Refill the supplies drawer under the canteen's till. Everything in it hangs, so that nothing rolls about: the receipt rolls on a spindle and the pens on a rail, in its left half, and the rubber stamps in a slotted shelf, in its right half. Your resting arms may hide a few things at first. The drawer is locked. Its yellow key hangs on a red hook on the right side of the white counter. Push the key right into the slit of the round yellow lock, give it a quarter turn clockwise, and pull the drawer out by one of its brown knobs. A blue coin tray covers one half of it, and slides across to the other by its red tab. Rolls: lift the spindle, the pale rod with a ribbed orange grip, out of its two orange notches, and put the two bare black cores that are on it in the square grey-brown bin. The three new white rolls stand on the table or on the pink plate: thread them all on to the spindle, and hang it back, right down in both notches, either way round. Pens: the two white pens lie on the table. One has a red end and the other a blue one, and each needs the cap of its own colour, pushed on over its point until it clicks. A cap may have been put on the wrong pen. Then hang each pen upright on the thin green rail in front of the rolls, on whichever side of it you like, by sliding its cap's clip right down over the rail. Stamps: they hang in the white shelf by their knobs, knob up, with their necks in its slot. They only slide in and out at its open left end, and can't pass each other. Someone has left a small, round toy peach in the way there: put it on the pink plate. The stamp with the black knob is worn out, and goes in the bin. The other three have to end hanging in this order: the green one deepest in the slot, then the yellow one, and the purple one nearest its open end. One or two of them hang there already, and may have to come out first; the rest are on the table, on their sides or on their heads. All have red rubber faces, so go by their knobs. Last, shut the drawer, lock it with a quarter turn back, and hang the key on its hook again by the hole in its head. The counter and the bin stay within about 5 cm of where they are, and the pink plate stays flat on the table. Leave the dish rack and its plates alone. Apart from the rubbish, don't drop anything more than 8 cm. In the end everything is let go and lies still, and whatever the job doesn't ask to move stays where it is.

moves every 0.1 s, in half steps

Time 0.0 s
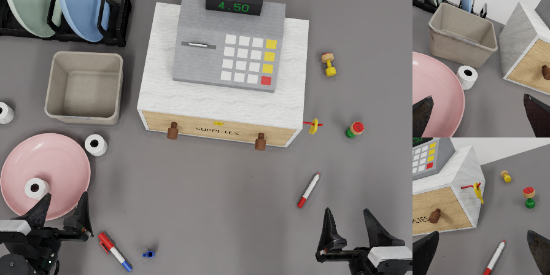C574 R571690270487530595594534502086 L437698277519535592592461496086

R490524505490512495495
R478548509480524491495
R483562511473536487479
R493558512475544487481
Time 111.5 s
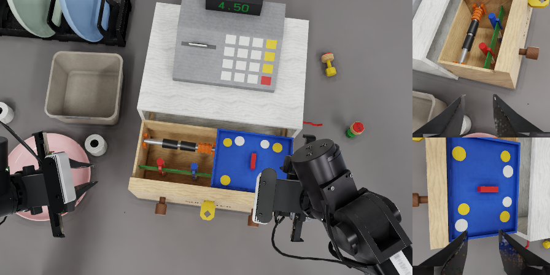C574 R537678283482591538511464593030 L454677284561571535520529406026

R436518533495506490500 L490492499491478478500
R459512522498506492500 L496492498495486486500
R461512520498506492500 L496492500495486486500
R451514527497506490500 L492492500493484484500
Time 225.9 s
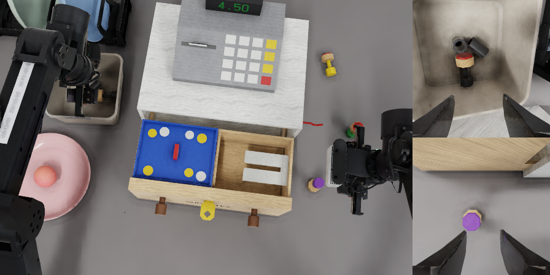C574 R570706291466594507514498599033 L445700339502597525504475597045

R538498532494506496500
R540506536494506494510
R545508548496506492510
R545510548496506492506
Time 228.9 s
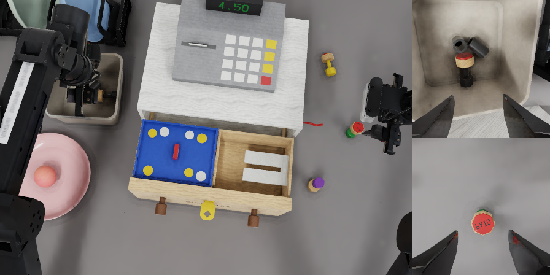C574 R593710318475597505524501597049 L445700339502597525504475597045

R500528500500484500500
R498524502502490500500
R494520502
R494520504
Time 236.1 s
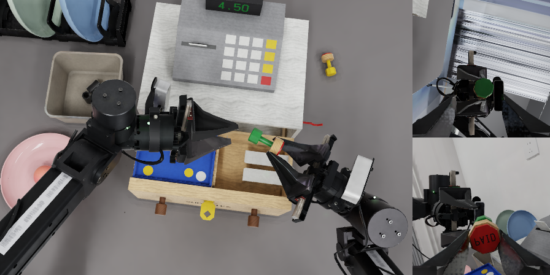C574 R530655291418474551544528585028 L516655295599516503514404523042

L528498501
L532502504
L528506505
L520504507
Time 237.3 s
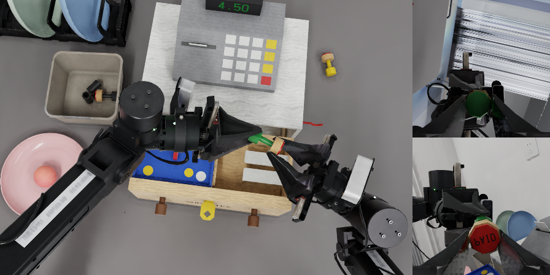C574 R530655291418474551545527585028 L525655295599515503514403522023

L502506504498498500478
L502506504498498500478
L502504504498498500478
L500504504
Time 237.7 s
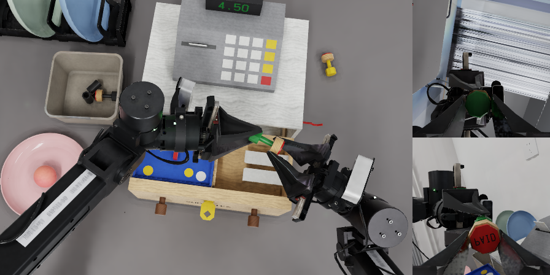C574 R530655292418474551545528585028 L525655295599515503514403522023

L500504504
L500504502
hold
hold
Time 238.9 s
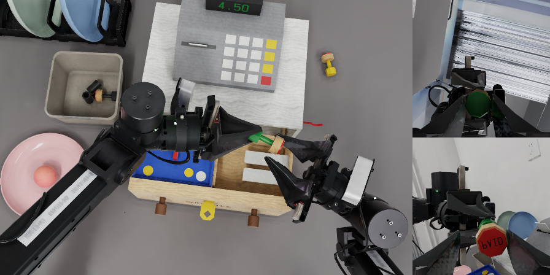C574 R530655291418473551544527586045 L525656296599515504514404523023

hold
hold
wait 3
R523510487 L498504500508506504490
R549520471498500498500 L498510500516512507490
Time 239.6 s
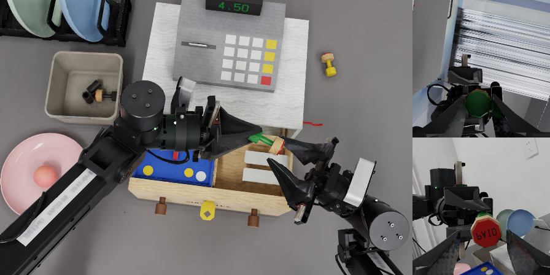C574 R533657290419474552545528585045 L525655295599516502515403520023

R560520459 L496518500522516509490
R536508466 L498520498514512507490
R531520476500502494500 L498518498516512507490
R539540484495508488500 L498516498520514507490
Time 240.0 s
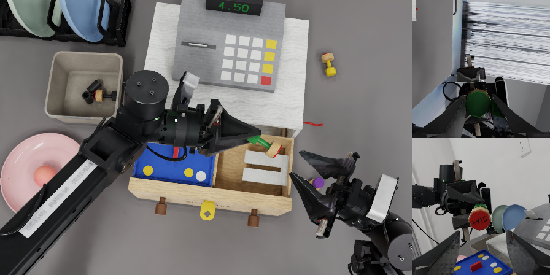C574 R542661285419477554548529583045 L525657295598520496520402507023

R551552485493512486500 L496520498522516509490
R531534488497506490500 L498518498514510507490
R526532503497506488500 L498518498514512507490
R533542514497510486500 L498518498518514507490
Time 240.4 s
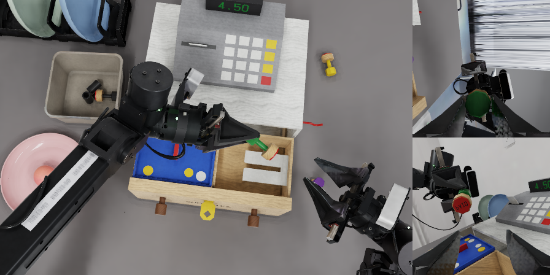C574 R550669285422484561555529578045 L524659295596525491524403495023

R545558524493514484500 L496522498520516509490
R529542515495510488500 L498520498514512507490
R525538519495508488500 L498518498514512507490
R532544530495512486500 L496520498518514507490
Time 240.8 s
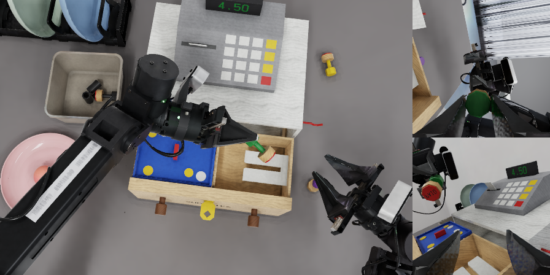C574 R556678290427493568564528572045 L524662295594530486528406482023

R540554538493514484500 L496522496522516509490
R527534527497510488500 L496518496514512507490
R528534531497512488495 L496518496514512507490
R532538540495514484495 L498520498518514507490
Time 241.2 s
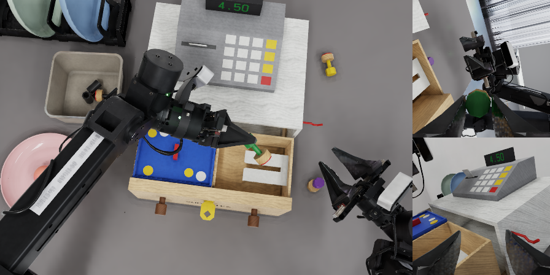C574 R562686296432501574571527565042 L523663295592535482529409469023

R539548550493516484500 L496524498520516509490
R526534535495510488500 L496522498514512507490
R524532535495510488500 L496522498514512509490
R526536545495512486500 L496522500518512509490
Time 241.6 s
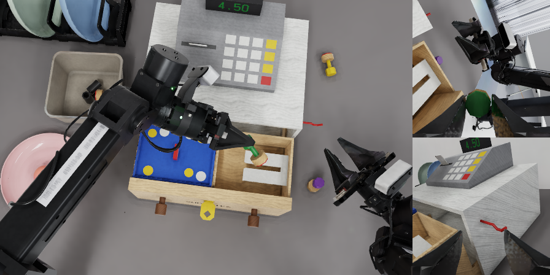C574 R568693303439509579578524557041 L523666295589541479529415457023

R533546554493518484500 L496526498521514511490
R522532539495512488500 L498522496514512509490
R520528539497510488500 L498522496514512509490
R521534549495512486500 L496522498518514509490
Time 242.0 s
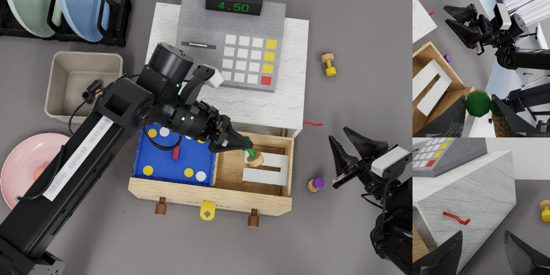C574 R574700312448517584585521548041 L523668295585547477529422445023

R527542559493516484500 L496524498520516509490
R518530541495510488500 L496522496512512507490
R516528543495510488495 L496522496513512509490
R515530555493512488495 L496522498516514509490
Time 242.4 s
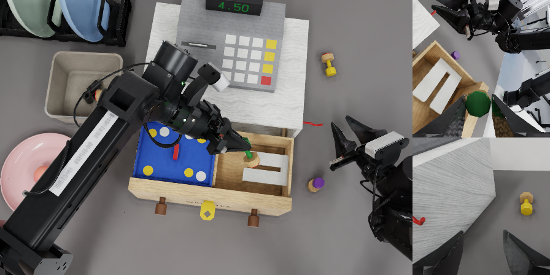C574 R578707321457525587590517540038 L522670295581553476527429434023

R519538565493516486500 L496524496521516511490
R514528541495510490500 L496522496514512509490
R512526543495510488500 L496520496514512509490
R511526558493512486500 L496522498516514509490
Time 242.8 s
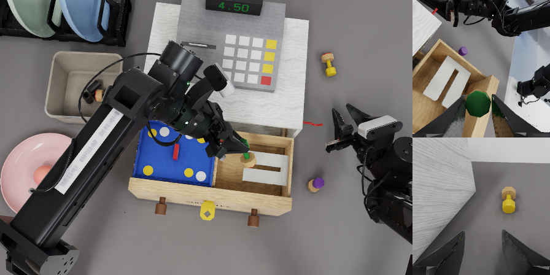C574 R581713331466532589594512532036 L521672295577559477524439424023

R512534569491516484500 L496524496519516511490
R508526546493512490500 L496522496513512509490
R506526546493510490500 L496520496512512507490
R505526560493512488500 L496522498516512509490
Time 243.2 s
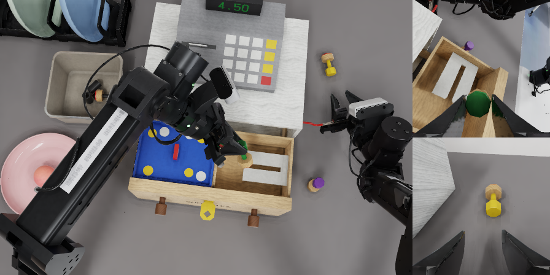C574 R583718342477538589597506523036 L521674295573565478520449416023

R506530572491516484500 L496524496519516511490
R502524548493510490500 L496520496513512509490
R503514518498504494500 L494524496517516511490
R498506504 L494528498525520513490
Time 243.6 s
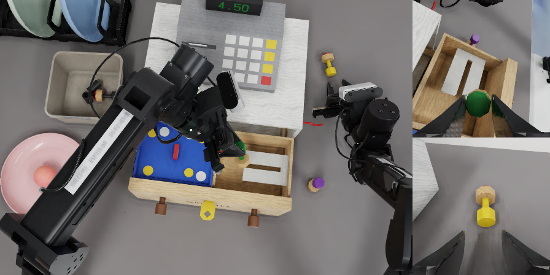C574 R583722349484543589599502517036 L520677295567571480514461409023

R498500504 L492532496531524514490
L492534496533524516490
L492530498535526514490
L494522500535526512490
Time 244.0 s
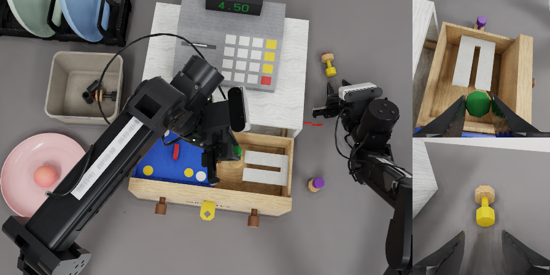C574 R583722349484543589599501517036 L519682295558580486501482402023

L494532500535526512490
L492546500535524514490
L496552502522516509490
L500546502510506503490
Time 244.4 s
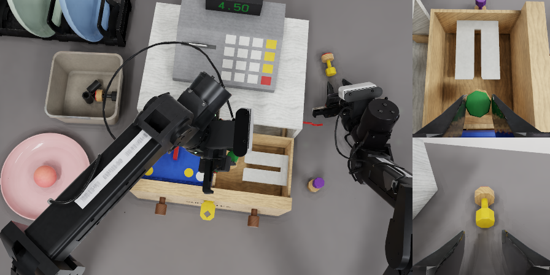C574 R583722349484543589599501517036 L518691294551586493489498401023

L500538504
L500530502
L500522500
L500518500
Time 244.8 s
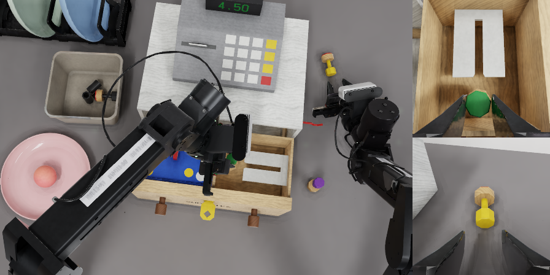C574 R583722349484542589598501517036 L519696295551586494489499401023

L500516500
L498516500
L498516498
L498516498
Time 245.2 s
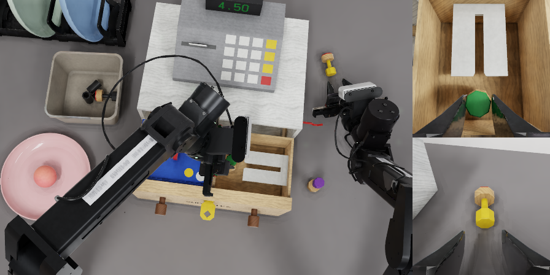C574 R583722349484542589598501517036 L519699295551586494489499401023

L498510498
L498504500
hold
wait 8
R498504506 L510500497
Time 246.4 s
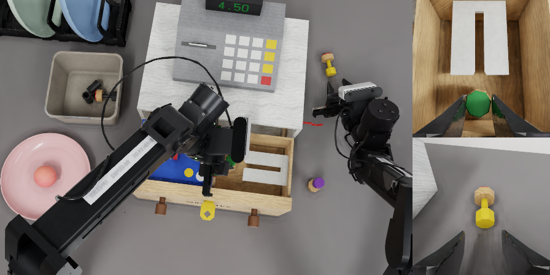C574 R583722350484542589598501517036 L519700295551586494489500401023

R499508512 L520498495500500502490
R499510516 L530498494
R499508516 L532504492
R497510516 L532508494
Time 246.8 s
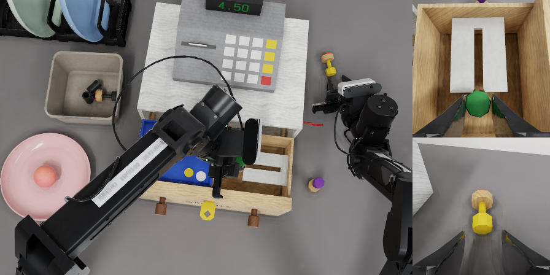C574 R583723353484542590598500517036 L524699294551586494488500401023

R497512516 L534508496
R497514516 L542508496
R497512516 L550510493
R496510508 L534508498
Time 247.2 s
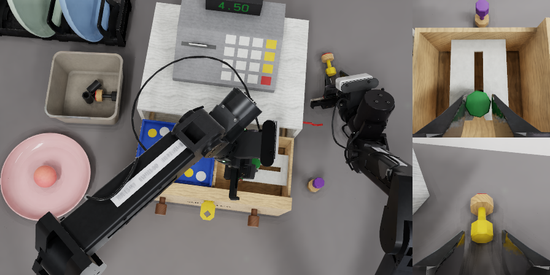C574 R583724356484542590598500518036 L531699293550586494488500401023

R496510506 L530508498
R498510508 L532508498
R498510508 L536510498
R498510504 L524508501
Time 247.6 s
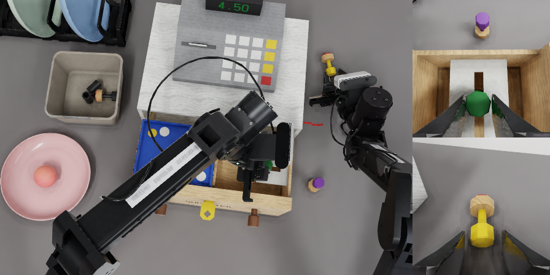C574 R582725358484542590598500518036 L537699292551586494488500401023

R498508504 L518508499
R498508504 L516510501
R498508502 L518510499
R498508502 L518510499
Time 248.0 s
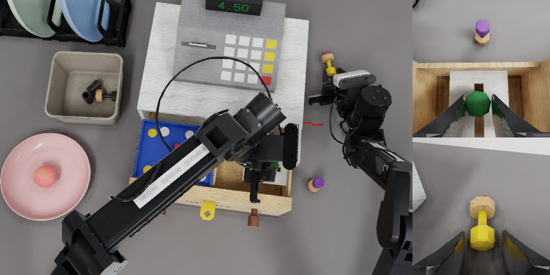C574 R582726359484542589598500518036 L540699292551586494488500401023

R498508504 L516508499
R498508504 L518510499
R498508502 L514510499
R500508500498500500464 L508510500
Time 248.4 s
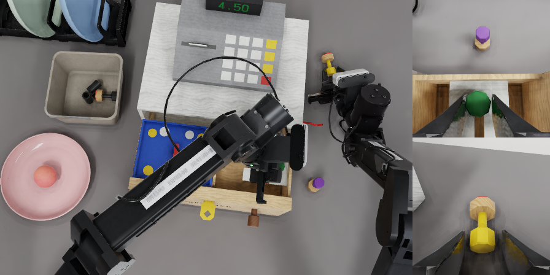C574 R582726359484542589598500518029 L543700292551586494488500401023

R500506498498500500464 L504510500
R500504498498500500479 L502510500
R500506498498502502479 L502510500
R500506498498502502479 L502506502
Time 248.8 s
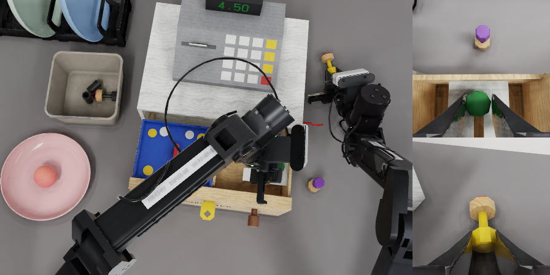C574 R582726360484542589598500518022 L543700292550586494489500401023

R500504498 L502504502
R500504498
R500504498
R500504498
R500504498
R500504498
R500504498
R500504498
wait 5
R500474498494502502490
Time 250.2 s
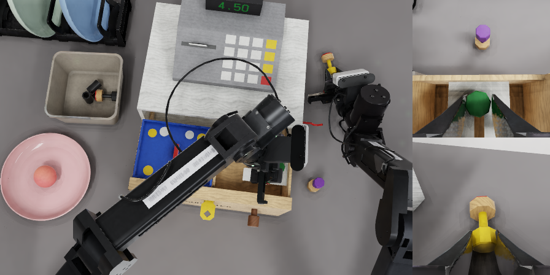C574 R582726359484542589599501517022 L543701292550587494489499401023

R500442498492506506490 L500502500
R500420500492508506490
R498398506493514512490 L500500500500500500514
R498396506487522519490 L500496500500500500510
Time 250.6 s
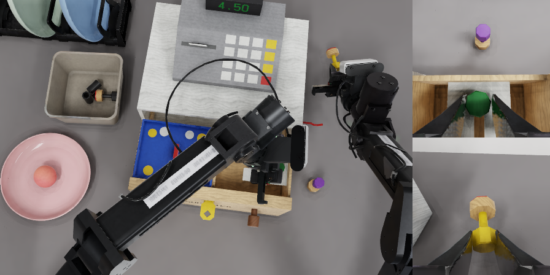C574 R582716358487550586599508510022 L543701292550586494489500401028

R500428504491516514490 L500498500500500500508
R498434498489518515490
R496426494483522519490 L498504498
R494428498491516514490 L498504498
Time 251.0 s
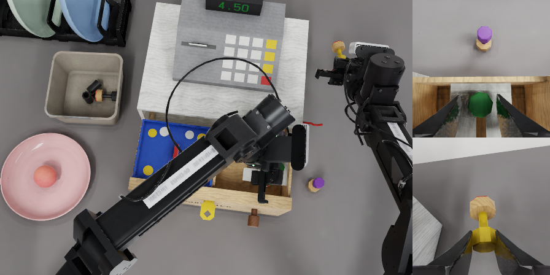C574 R581706358492559580598519496022 L543701292550586494489500401032

R490420495493516516490 L498504498
R487426487485522519490
R489434491491516513490
R483426487493516514490
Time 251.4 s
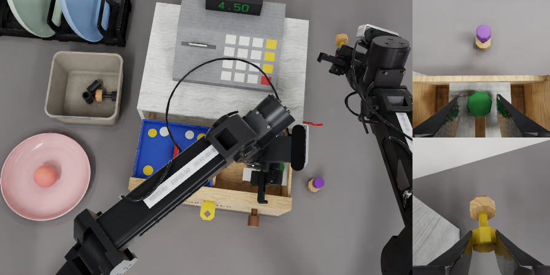C574 R578696355494566575595527484022 L543701292550586494489500401032

R481428479485522519490
R489438485491518514490
R485446485495514512490 L482474499
R485454483491514513490 L464450500
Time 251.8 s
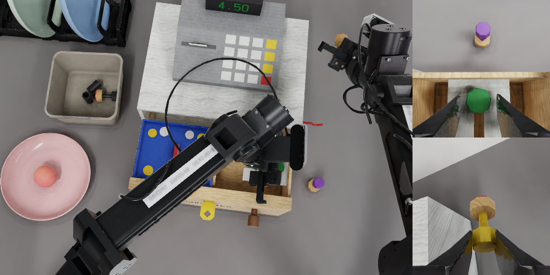C574 R575689352495573569590533471022 L541700292549587494489499401032

R483444481491518513490 L452430500502500500500
R485456489495512510490 L466442498
R483468483493512510490 L457462488506500502500
R481468479491516513490 L443472483508500504500
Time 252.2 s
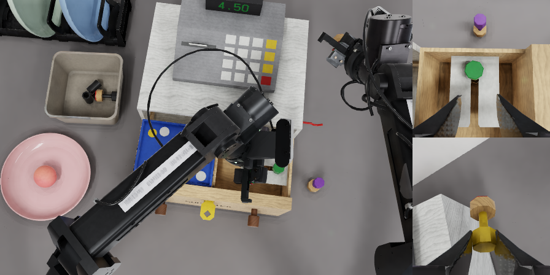C574 R572683348496577563584537460022 L532692291547588495490499400032

R475460473489518513490 L433464487512498503500
R479466481495512510490 L452466498512498499500
R481474479493512510490 L450476495510498501500
R479472477491516511490 L439482489510498503500
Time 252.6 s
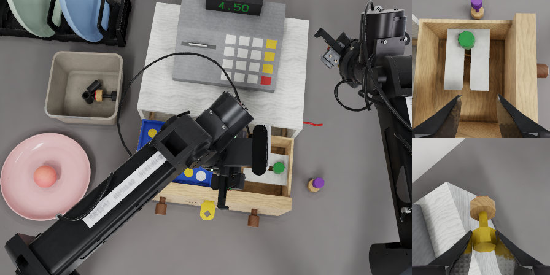C574 R567679343495582557577539450022 L521688288545589500493503400032

R472464471491518513490 L427478488512496503500
R477472477493512510490 L450478495512498501500
R481478477493512510490 L450482495512498501500
R477480475491514513490 L439486489512498503500
